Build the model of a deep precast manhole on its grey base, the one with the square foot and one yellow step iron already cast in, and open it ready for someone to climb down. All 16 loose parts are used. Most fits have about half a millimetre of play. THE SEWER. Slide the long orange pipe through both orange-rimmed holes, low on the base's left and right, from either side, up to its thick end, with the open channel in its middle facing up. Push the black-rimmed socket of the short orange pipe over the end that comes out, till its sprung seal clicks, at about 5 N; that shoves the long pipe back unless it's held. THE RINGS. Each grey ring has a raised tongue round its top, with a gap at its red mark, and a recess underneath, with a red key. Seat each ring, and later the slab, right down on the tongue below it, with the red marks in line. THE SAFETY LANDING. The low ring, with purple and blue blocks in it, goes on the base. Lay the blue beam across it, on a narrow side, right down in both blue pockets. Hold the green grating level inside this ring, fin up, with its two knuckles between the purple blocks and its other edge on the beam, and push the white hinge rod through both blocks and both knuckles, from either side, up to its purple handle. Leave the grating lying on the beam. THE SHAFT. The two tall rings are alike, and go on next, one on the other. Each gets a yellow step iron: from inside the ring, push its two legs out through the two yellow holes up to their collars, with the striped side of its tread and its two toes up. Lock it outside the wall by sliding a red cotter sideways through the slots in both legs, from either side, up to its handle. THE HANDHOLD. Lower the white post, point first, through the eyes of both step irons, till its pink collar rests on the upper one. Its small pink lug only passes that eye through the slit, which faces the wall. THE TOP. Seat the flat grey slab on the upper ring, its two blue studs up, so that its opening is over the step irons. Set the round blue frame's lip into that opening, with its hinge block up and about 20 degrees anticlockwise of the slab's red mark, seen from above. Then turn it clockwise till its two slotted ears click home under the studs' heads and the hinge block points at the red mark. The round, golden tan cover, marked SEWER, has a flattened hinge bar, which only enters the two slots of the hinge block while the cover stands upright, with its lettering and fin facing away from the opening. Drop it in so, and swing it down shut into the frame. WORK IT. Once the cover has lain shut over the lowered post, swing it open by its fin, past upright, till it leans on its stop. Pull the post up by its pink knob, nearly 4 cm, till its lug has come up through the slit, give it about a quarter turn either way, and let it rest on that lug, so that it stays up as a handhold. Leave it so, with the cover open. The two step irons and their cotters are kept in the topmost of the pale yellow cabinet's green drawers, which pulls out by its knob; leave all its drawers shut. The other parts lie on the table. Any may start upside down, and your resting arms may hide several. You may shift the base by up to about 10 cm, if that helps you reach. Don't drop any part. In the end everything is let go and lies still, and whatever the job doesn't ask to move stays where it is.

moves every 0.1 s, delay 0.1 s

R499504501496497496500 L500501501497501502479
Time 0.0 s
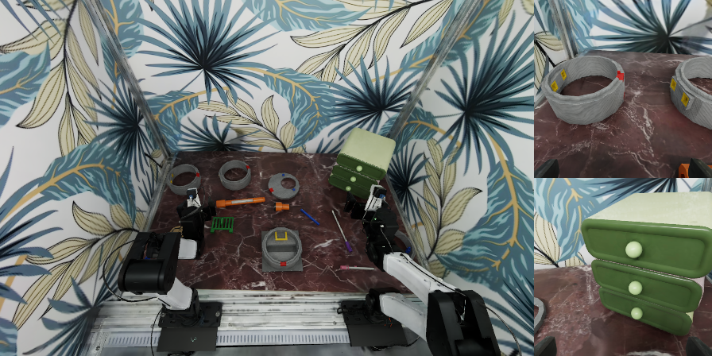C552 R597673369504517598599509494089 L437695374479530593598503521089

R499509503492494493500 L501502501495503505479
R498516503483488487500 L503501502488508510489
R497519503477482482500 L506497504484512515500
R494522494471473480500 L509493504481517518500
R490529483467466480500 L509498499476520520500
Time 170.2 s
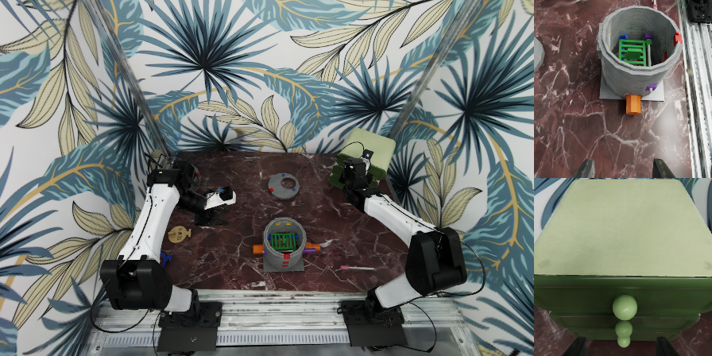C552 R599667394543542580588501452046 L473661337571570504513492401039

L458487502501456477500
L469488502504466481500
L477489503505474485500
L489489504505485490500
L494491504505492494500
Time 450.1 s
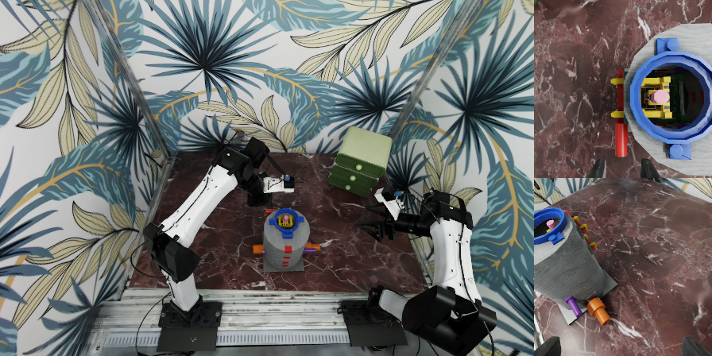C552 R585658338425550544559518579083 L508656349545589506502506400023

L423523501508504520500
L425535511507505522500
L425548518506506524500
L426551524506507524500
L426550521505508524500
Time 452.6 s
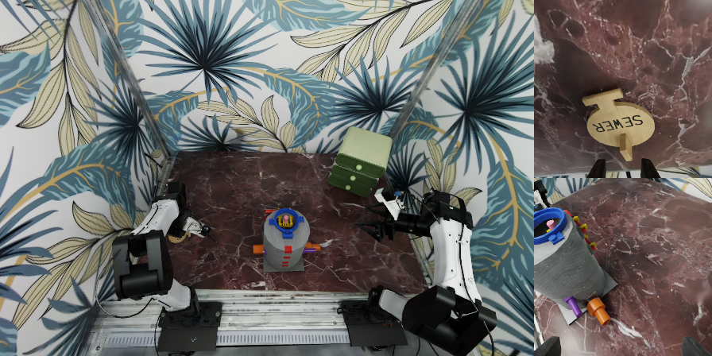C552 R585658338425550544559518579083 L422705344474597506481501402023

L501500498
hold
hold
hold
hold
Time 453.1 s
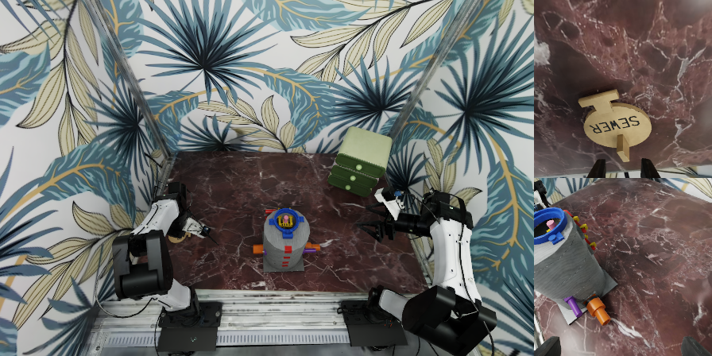C552 R585658338425550544559518579083 L422705344475597505481500402023

L499509501500498500519
L498516501500497501519
L497518501500497501510
L496516504501497501500
L495512507503498501500
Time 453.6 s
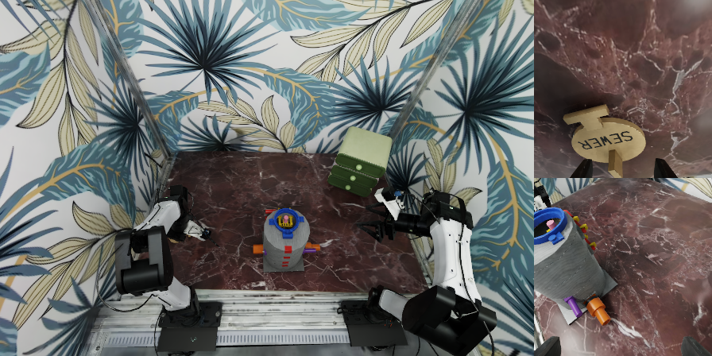C552 R585658338425550544559518579083 L422710342474597501482496402042

L494510508504498501500
L494510506504498501500
L495509507503499501500
L496507507503499501500
L496507506
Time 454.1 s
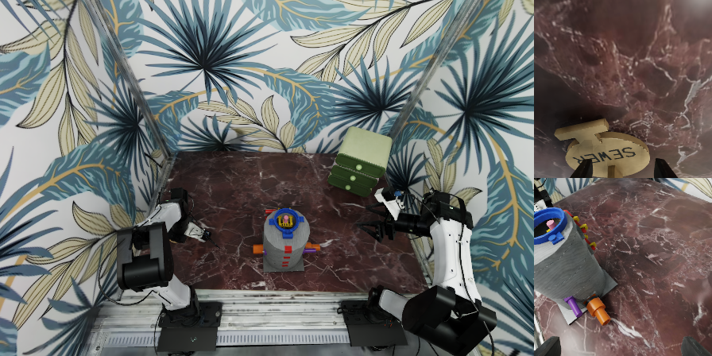C552 R585658338425550544559518579083 L421714343474597501483497401042

L495507505
L496505505
L496503505
L497501505
L498500504
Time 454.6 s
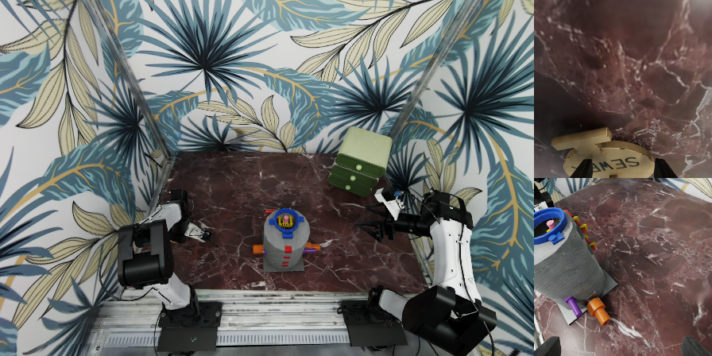C552 R585658338425550544559518579083 L421716343474596502484498401042

L498500503
L498500503
L498500502
L499500502
hold
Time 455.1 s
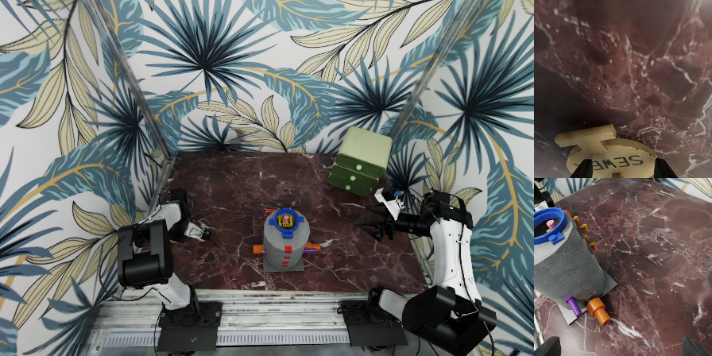C552 R585658338425550544559518579083 L420716344473596503484499401042

hold
hold
L500500500500500500460
L500500500500500500460
L500500500500500500481
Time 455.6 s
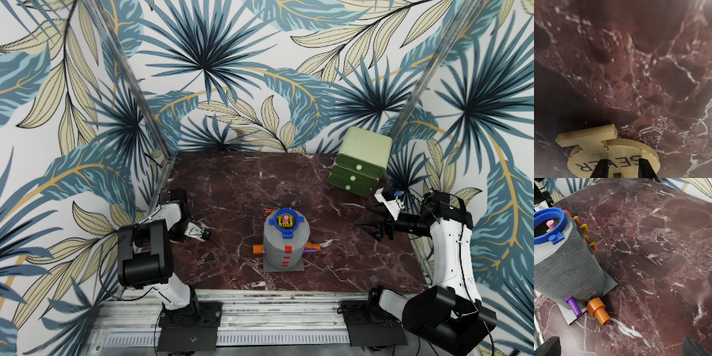C552 R585658338425550544559518579083 L420716344473596504484499401010

hold
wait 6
L500500500500500500538
L500500500500500500538
L500500500500500500523
hold
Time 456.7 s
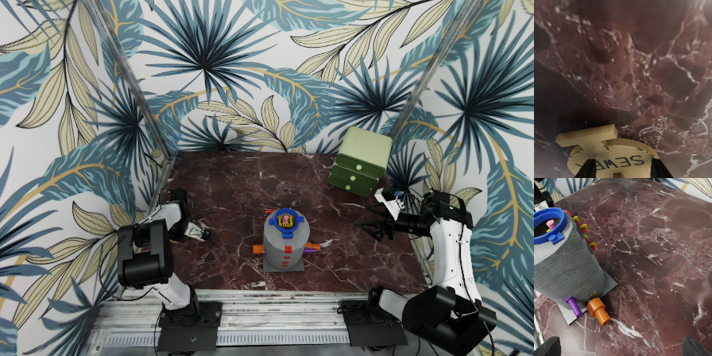C552 R585658338425550544559518579083 L420716344473596504484499401037

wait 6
L501487500
L503474500
L503462501
L503451504
L503461502
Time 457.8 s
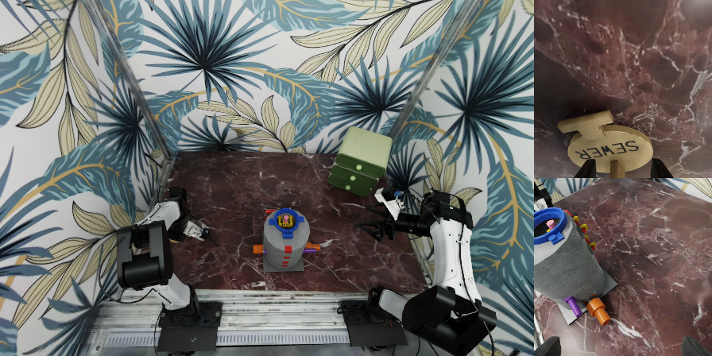C552 R585658338425550544559518579083 L420711344473596502484498401037

L503475498
L504488495
L503491498
L503491501
L502491503
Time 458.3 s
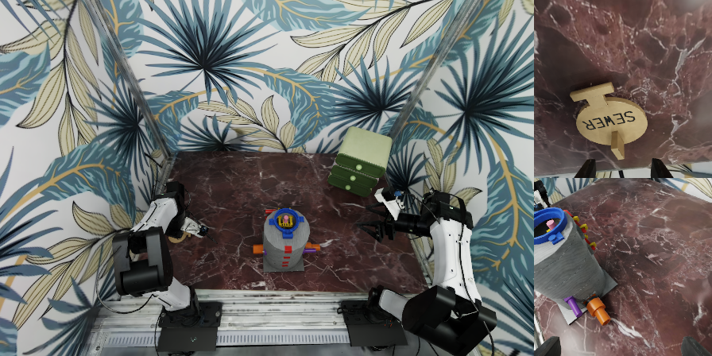C552 R585658338425550544559518579083 L420706343473596501484497401037

L502491504
L501492504
L501495503
L501498501
hold
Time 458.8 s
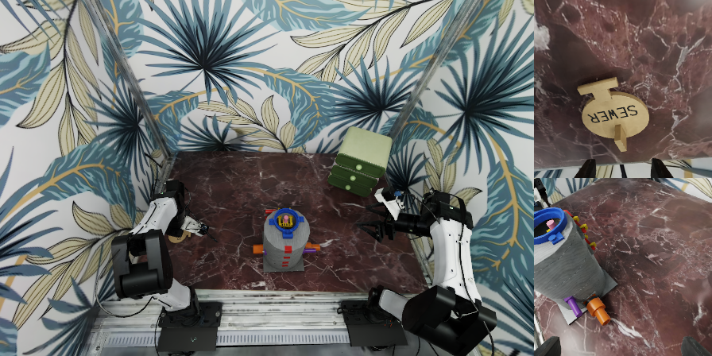C552 R585658338425550544559518579083 L421703344473596503484499401037

hold
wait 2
L499500500501495499505
L498500501502489497505
L496500501504477495500
L496501501506468494500
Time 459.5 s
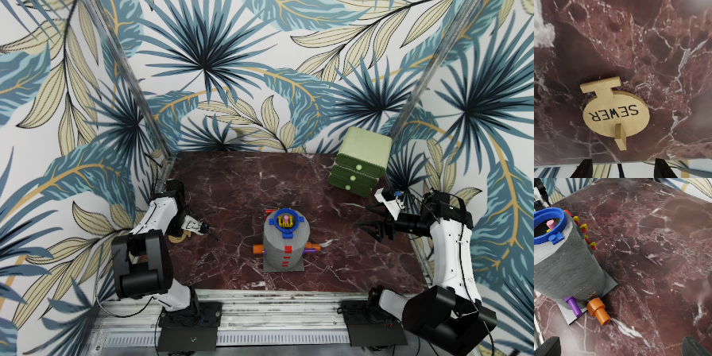C552 R585658338425550544559518579083 L421703344473596504490501401042

L495505499507456491500
L496508497506449489500
L496509498506444487500
L497508498506442487500
L497507498506440487500
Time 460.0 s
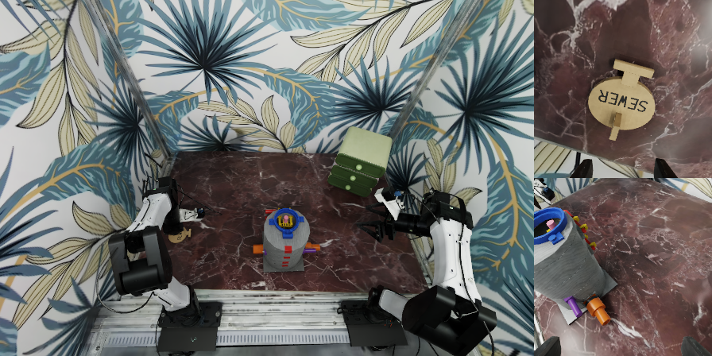C552 R585658338425550544559518579083 L418701345479598502543510410042

L498507498505440488500
L498507499503441488500
L498507499502442488500
L497507499502442488500
L497507499501440488500
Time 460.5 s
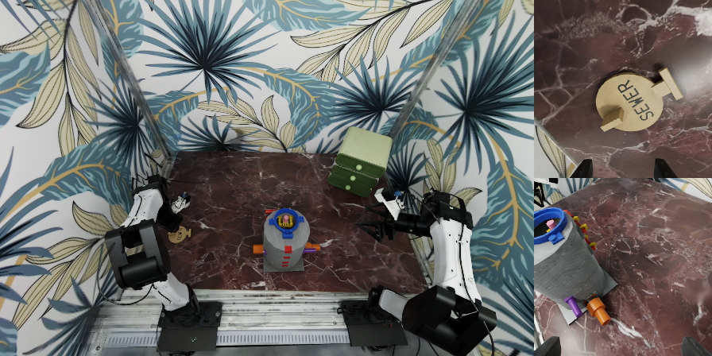C552 R585658338425550544559518579083 L415701345490600499592509461042

L497506499500439488500
L497506500499439489500
L497506500498439489500
L496506499497439488500
L496505499496440488500
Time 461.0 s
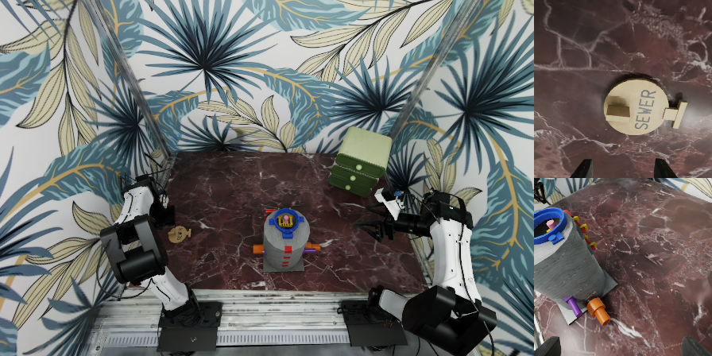C552 R585658338425550544559518579083 L412700345501600499595499532042

L496505499495442488500
L496505500493442488500
L496505500492441488500
L495506499491441488500
L496507498491441488500
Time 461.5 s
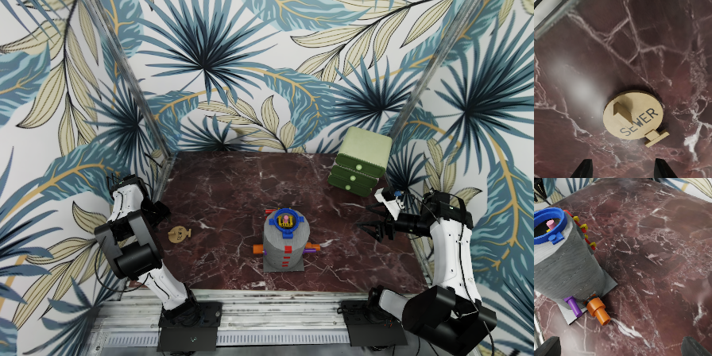C552 R585658338425550544559518579083 L409700346512599501551493586042

L497511497491448488500
L499516498491454489500
L501518498493467491500
L503519499494478493500
L502517499496487495500
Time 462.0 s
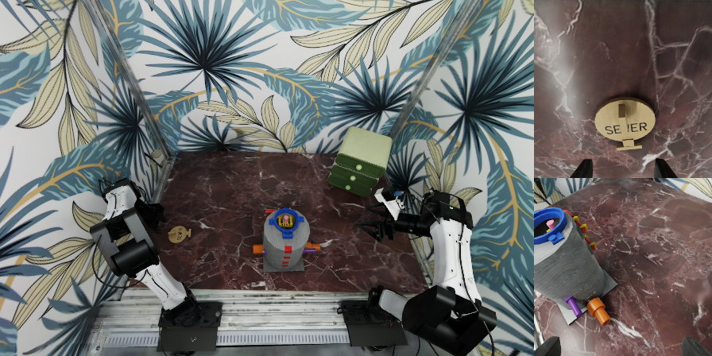C552 R585658338425550544559518579083 L407701346520598503497497600042

L502517497497492495500
L503516495497495496500
L503515494497497496500
L502514494497498496500
L502513495497498496500
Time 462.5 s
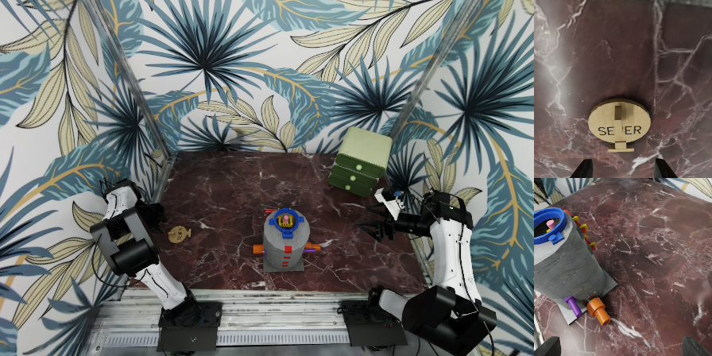C552 R585658338425550544559518579083 L408702347521598505490498599042

L502511495497499497500
L501508496498499498500
L501503498
L500500500
hold
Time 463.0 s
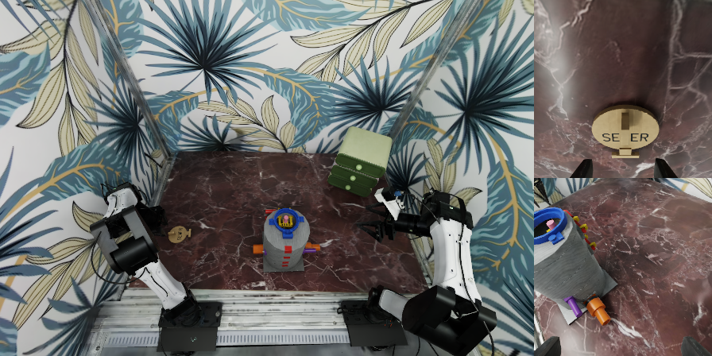C552 R585658338425550544559518579083 L408705346524597503488500599042

hold
L502508501500500499500
L503515501
L504518501501500498500
L504518502
L503514504
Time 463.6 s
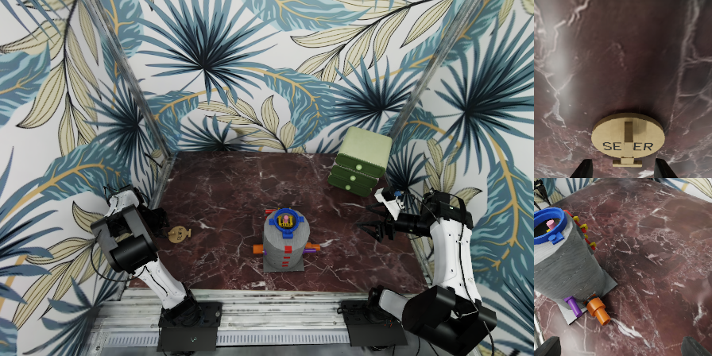C552 R585658338425550544559518579083 L409709345526597502488501599042

L502512504
L503511504
L504510504
L504509503
L503508503
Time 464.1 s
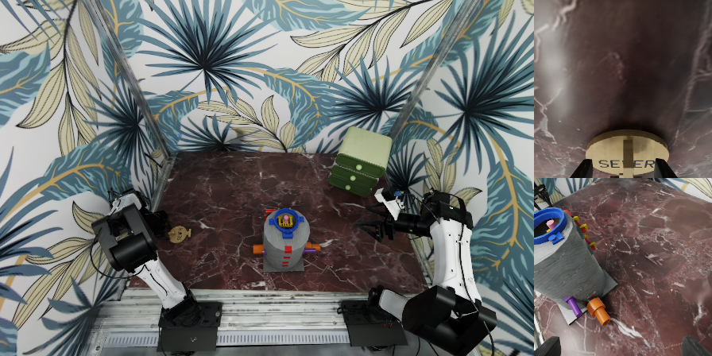C552 R585658338425550544559518579083 L409714345526597504487500599042

L504508503
L504506503
L504504502
L504502502
L504501502
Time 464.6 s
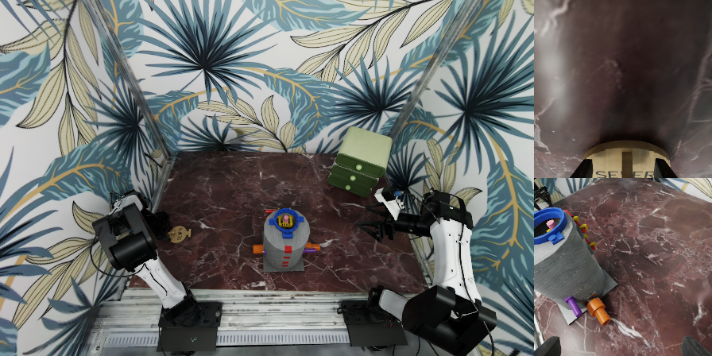C552 R585658338425550544559518579083 L410716346526597504486499599042

L503501501
L502501500
hold
hold
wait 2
L500500500500500500460
